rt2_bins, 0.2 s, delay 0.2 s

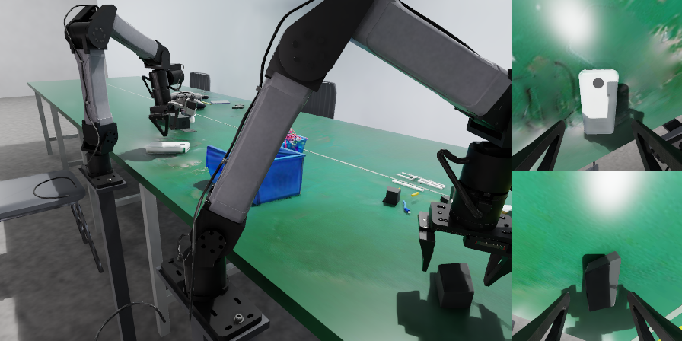R 300 -535 45, 5 8 -100, 52 -85 -4, 80. L 262 417 80, 9 -8 -99, -65 -76 0, 92. Camera -200 -702 361, 56 75 -35, 80 -60 0

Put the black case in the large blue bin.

0 128 128 128 128 128 128 33 128 128 128 128 128 128 0
